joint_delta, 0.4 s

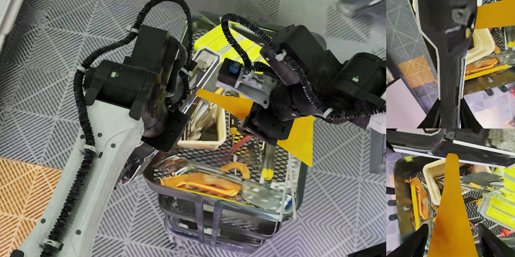R joints 31 89 75 -47 -8 -17, 317 -88 176, 33 37 -87, 76 -64 2, 69. L joints -35 111 107 -75 3 14, 331 70 175, 12 -15 -98, -76 -66 1, 25. Camera 67 97 859, 34 -11 -93, -30 -95 0

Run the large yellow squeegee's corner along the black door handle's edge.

R430540539474454427459 L500500500500497499475
